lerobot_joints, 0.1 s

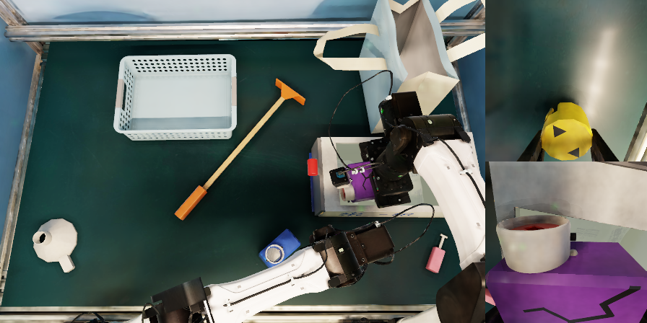R joints 4 106 85 -72 -1 -95, 333 -285 103, -5 0 -100, 99 16 -5, 91. L joints -69 140 124 -63 4 10, 166 -185 44, 0 -18 -98, -99 -16 3, 43. Camera 150 -1 853, 29 1 -96, 0 -100 -1
{"right_j1.pos": 4.3, "right_j2.pos": 106.0, "right_j3.pos": 85.3, "right_j4.pos": -72.5, "right_j5.pos": -0.7, "right_j6.pos": -95.3, "right_grip.pos": 99, "left_j1.pos": -69.3, "left_j2.pos": 139.8, "left_j3.pos": 124.1, "left_j4.pos": -63.2, "left_j5.pos": 4.1, "left_j6.pos": 10.2, "left_grip.pos": 47}

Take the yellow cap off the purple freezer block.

{"right_j1.pos": 4.0, "right_j2.pos": 105.9, "right_j3.pos": 88.4, "right_j4.pos": -75.6, "right_j5.pos": -0.7, "right_j6.pos": -95.7, "right_grip.pos": 100, "left_j1.pos": -69.8, "left_j2.pos": 142.0, "left_j3.pos": 122.5, "left_j4.pos": -62.2, "left_j5.pos": 3.1, "left_j6.pos": 10.3, "left_grip.pos": 0}
